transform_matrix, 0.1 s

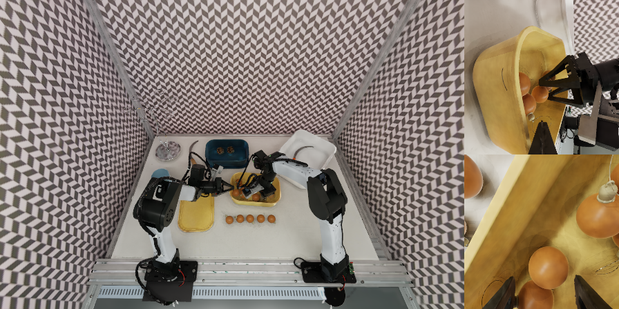R 317 -60 40, -16 20 -97, 86 51 -3, 54. L 336 74 76, 16 -94 -31, -17 -34 92, 0. Camera -111 64 882, 63 1 -78, 1 -100 0
right matrix: -0.484 0.861 -0.156 0.317 0.838 0.507 0.201 -0.060 0.252 -0.033 -0.967 0.040; gripper: 0.054
left matrix: 0.972 -0.171 0.163 0.336 0.097 -0.341 -0.935 0.074 0.216 0.924 -0.315 0.076; gripper: 0.000

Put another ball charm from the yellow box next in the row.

right matrix: -0.483 0.865 -0.139 0.313 0.832 0.502 0.234 -0.050 0.272 -0.003 -0.962 0.041; gripper: 0.053
left matrix: 0.978 -0.135 0.162 0.333 0.102 -0.367 -0.925 0.077 0.184 0.921 -0.345 0.067
